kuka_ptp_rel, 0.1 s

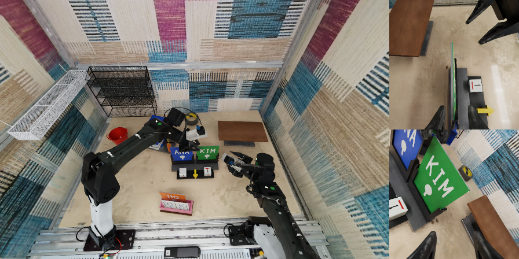R joints -4 49 24 -1 -33 -57, 291 -232 156, 79 50 -37, 61 -50 62, 48. L joints -38 116 107 -48 35 41, 339 -80 184, 0 -73 -69, -100 0 0, 29. Camera -66 -59 784, 65 -1 -76, -3 -100 -1

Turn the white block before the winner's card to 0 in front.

R: PTP_REL {A1 6.54, A2 3.28, A3 3.68, A4 -4.00, A5 5.66, A6 2.48}
R: GRIP(53.9)
L: PTP_REL {A1 2.63, A2 -0.88, A3 1.04, A4 -1.23, A5 -0.94, A6 0.35}
L: GRIP(30.0)
